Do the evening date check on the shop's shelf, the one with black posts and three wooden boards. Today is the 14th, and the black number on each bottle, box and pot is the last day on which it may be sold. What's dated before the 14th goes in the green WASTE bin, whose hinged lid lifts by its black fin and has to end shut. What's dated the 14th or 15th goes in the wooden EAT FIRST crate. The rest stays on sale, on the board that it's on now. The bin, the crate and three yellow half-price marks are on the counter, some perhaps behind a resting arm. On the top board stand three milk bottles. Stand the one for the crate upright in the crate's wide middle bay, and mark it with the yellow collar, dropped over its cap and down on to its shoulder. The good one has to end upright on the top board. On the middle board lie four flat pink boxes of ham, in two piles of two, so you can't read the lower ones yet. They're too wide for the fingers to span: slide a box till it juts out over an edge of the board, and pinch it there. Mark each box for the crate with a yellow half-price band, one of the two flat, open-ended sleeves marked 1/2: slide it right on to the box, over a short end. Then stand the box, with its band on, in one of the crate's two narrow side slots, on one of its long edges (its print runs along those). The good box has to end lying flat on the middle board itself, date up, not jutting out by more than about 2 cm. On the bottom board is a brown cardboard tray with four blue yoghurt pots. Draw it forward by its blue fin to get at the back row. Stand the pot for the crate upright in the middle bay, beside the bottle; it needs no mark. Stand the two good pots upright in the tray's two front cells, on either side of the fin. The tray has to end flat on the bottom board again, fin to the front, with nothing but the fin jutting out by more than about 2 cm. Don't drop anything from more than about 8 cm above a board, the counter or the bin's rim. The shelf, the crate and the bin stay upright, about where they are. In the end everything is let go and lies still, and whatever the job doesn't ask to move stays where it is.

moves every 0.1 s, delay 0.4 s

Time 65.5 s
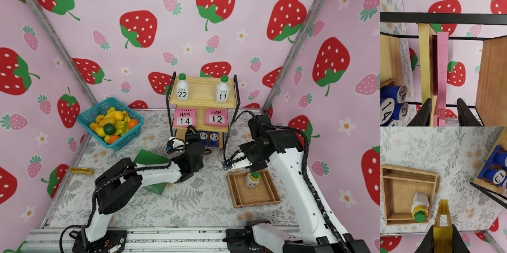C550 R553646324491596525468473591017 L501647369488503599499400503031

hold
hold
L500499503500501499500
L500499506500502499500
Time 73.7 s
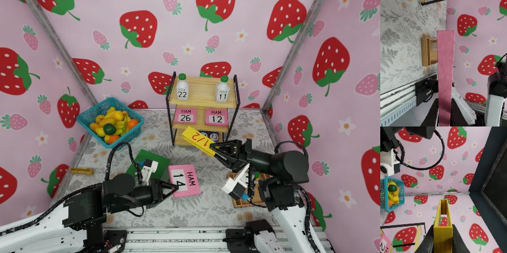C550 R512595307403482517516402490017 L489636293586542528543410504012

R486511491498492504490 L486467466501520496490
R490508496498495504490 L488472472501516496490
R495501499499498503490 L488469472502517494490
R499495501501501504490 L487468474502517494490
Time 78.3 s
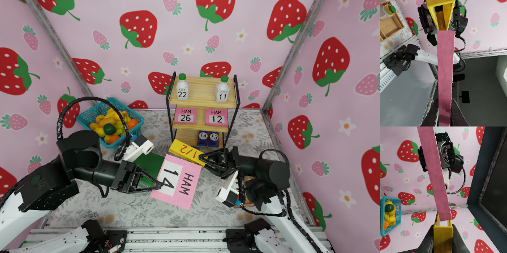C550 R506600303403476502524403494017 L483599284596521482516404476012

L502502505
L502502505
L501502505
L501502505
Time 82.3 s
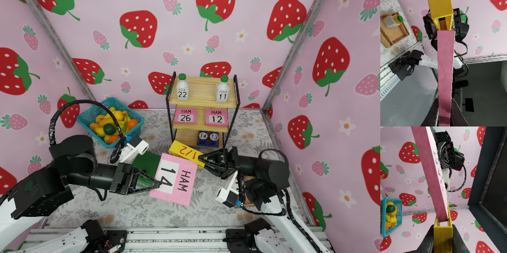C550 R505600303403477501523403494017 L482600284597522491519405474012

R500499502 L500503486496508500490
R500499502 L499502489497506500490
R500500502 L499500492498504500490
R500500502 L499500495
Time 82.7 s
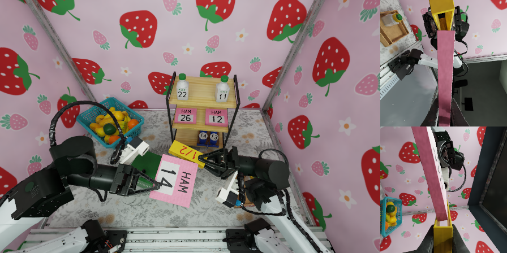C550 R505600303403477501523403494017 L482600282597522488518405475012

L499500497
hold
hold
hold
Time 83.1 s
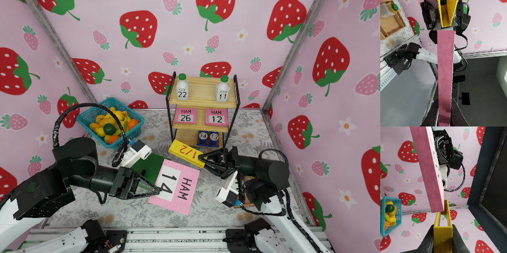C550 R505600303403476502524403494017 L482601280596521483517404477012

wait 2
L501496503502500498490
L501493506502501497490
L501493505502501497490
L501493505503501497490
L501493504503500498490
L501493505503500498490
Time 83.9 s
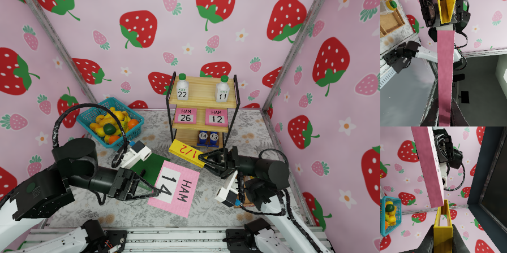C550 R505600303403476502524403494017 L482601279596521482517404477012

L502493505504499498490
L501493505504499498490
L501492504504499497490
L500492503503499497490
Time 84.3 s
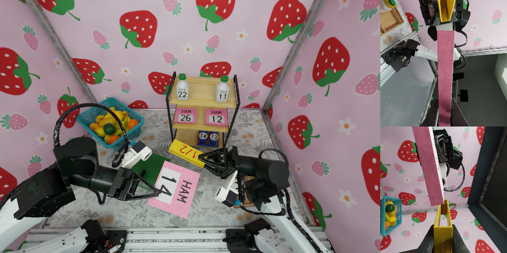C550 R505600303403476502524403495017 L482601279596521480517404478012

L500493502502500498490
L500495501
L500497500
hold
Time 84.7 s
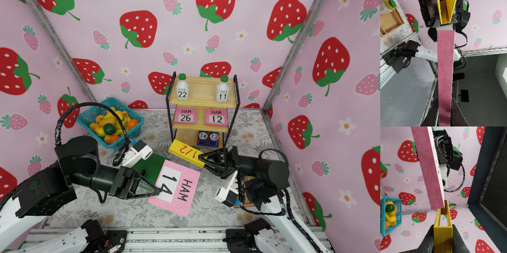C550 R505600303403476502524403495017 L482600280596521481516404477012

hold
hold
hold
hold
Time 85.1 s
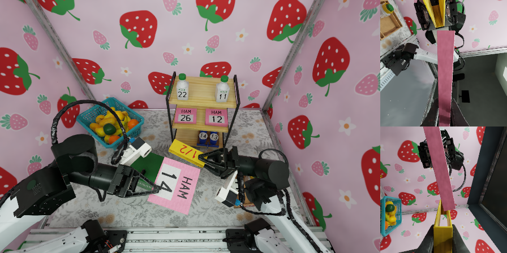C550 R505600303403476502524403495017 L482599281596520482515404475012

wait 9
L501502502
L502503504500499501490
L503503506
L503502508
L501501506
L500499504
L499497500
L499497500
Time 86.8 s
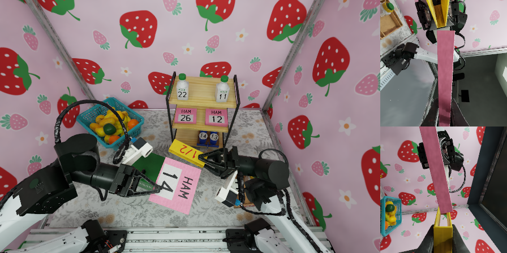C550 R505600303403476502524403495017 L483600282596520481516404476012

L500497501
L501497503
L502497505
L502497506
L502496506
L502495506
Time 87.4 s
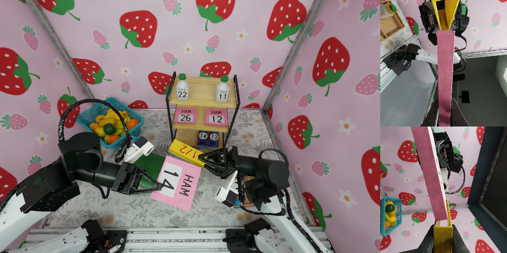C550 R505600303403476502524403495017 L483600283596521482516404476012

L501496507501498499490
L501498507
L500497507
L500497506
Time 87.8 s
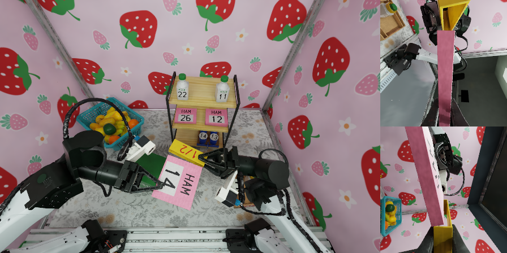C550 R505600303403476502524403495017 L484601284596521480516404478012

L501497506501497500490
L501497506501497500490
L501497506501497500490
L501498506501497500490
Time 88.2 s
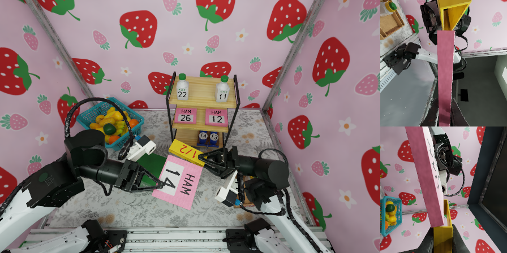C550 R505600303403476502524403495017 L484601284596521480516404478012

L500498505501497500490
L500498505
L500498504
L500498504
L500498503
L500499503
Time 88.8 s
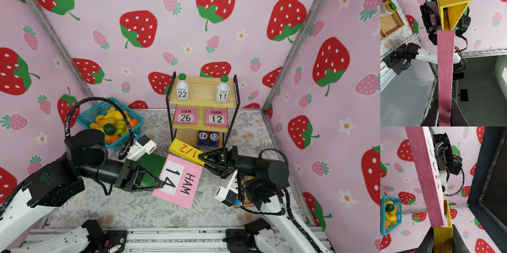C550 R505600304403476503524403495017 L484601284596521480516404478012

R500501498 L500499503
R500501498 L500499503
R500500498 L500499503
R500500498 L500499503
R500501498 L500499503
R500501498 L500499503
R500500498 L500499502
R500500498 L500499502
R500500498 L500500502
R500500498 L500500502
R500500498
R500500498
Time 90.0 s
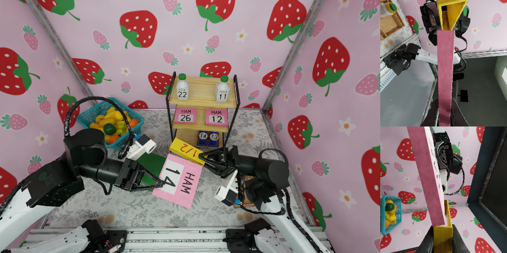C550 R506600304403476504524403495017 L484600284596521480517404478012

R500500498
R500500498 L499501498
R500500498 L498501495
R500500498 L497502492
L498505490
R500499502 L498507484498504500490
R500499502 L497507482498505500490
R500499503 L496508480497505500490
R500499503 L496507478497506501490
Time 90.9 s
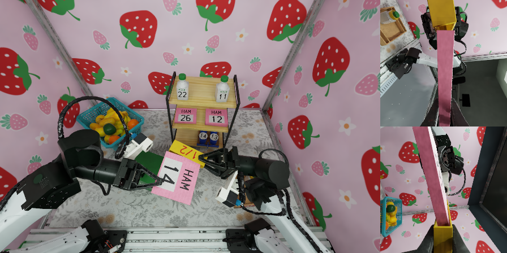C550 R506600303403477501523403495017 L483600285597521486517404476012

R501499504 L496507479497506501490
R501499504 L496507481496507501490
R501499505 L496507481496508501490
R501499504 L496507481496508501490
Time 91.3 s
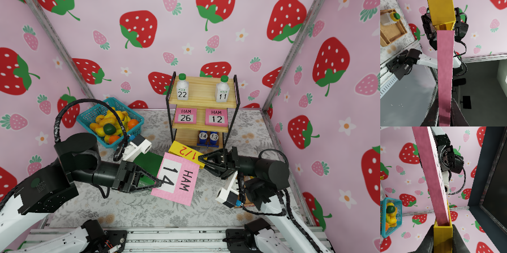C550 R505600302403477500523403495017 L483600285597521488517405476012

R501499504 L496507481496508501490
R501499504 L496507481496508501490
R501499504 L496507482496508501490
R501499504 L497507483496508501490
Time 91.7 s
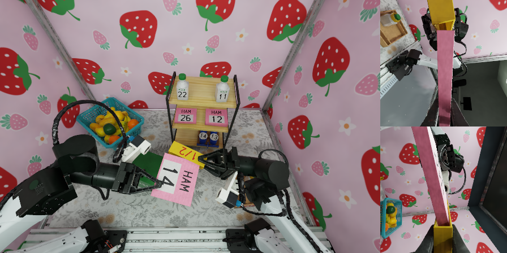C550 R505600302403477500523403495017 L483600284597521489518405476012

R501499504 L497506483496508501490
R501499504 L497505483495508501490
R501499504 L497505483495508501490
R501499504 L497505483495507501490
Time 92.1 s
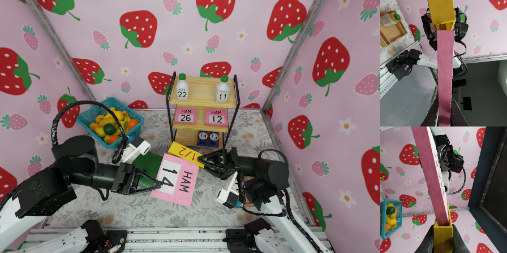C550 R505600302403477499523403495017 L483600284597520489517405475012

R501499504 L497505483496507501490
R501499504 L498505483496508501490
R501500505 L499506486496508502490
R500501506 L502507488496508502490
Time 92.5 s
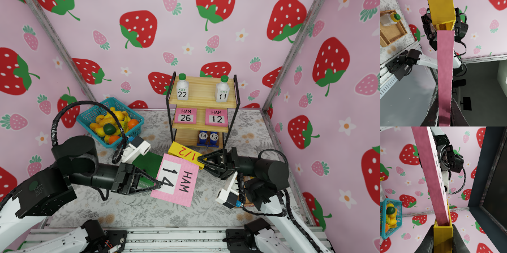C550 R505600302403477499523403495017 L483600284597520489517404476012

R500501507 L502508489496507502490
R500501505 L502507492496506502490
R500500504 L502507496497504502490
R500500502 L501505499498501502490
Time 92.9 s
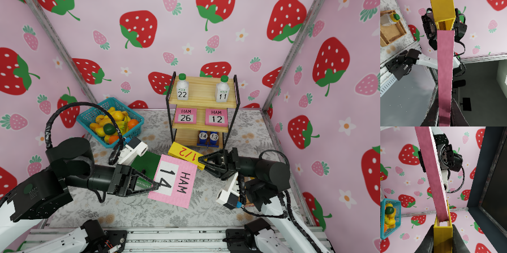C550 R505600301403477500523403494017 L482599282597519489516404476012

L500503500
hold
hold
hold
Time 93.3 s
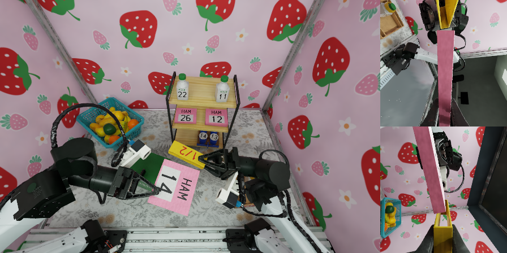C550 R505600302403476501524403494017 L482601280596520483516404478012

hold
hold
L500494502
L500488502502498501490
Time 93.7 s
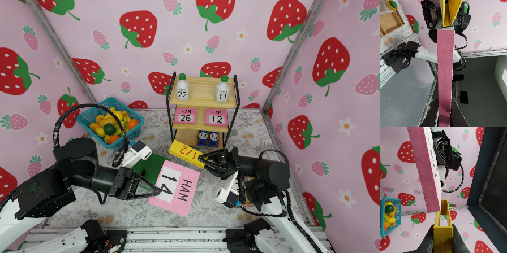C550 R505600303403476501524403494017 L482601280596521482517404479012

L500487502502498500490
L500487502503498499490
L500491502503499499490
L500492502503499499490
L500491502503499499490
L500490502503499498490
L500491501502499498490
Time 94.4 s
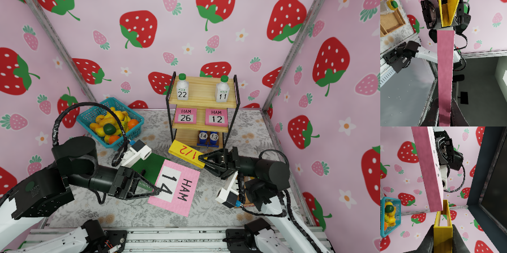C550 R505600303403476501524403494017 L482600280596522483519404479012

L500495501
L500497501
L500497501
L500498501
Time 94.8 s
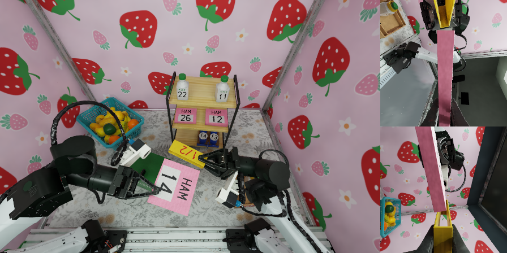C550 R505600303403476501524403494017 L482599280596522484518404478012

hold
hold
hold
L502500504501501499490
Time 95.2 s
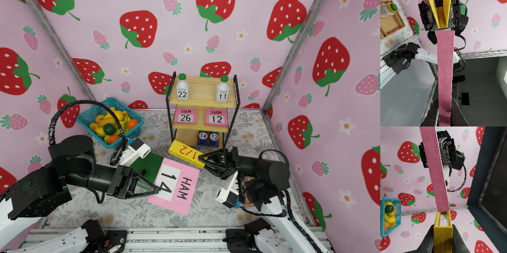C550 R505600303403476501524403494017 L482598280596522484518404478012

L504501507502501498490
L504501505502502498490
L502501502502502498490
L501501499501502498490
L500502498
L500504498
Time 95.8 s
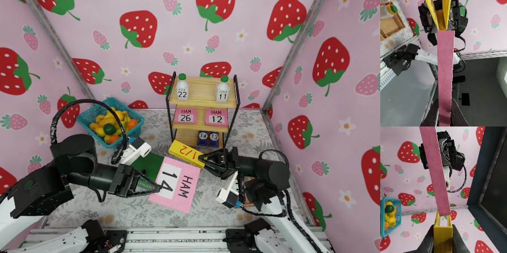C550 R505600303403476502524403494017 L483598282597521485518404477012

L500505499
L501505501
L501504503
L502504504
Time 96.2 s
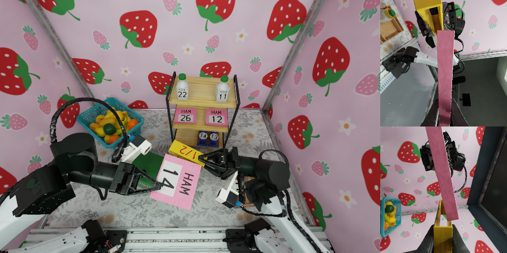C550 R505600303403476502524403494017 L483597282597520485516405475012

L503504506
L503505506
L502505506499501501490
L501506506498500502490
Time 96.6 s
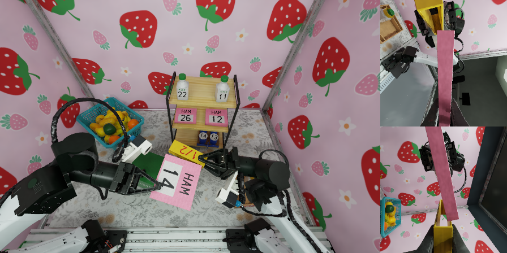C550 R505600303403476502524403494017 L483598283597519484515404475012

L501506505
L501505505
L501505505
L501505505
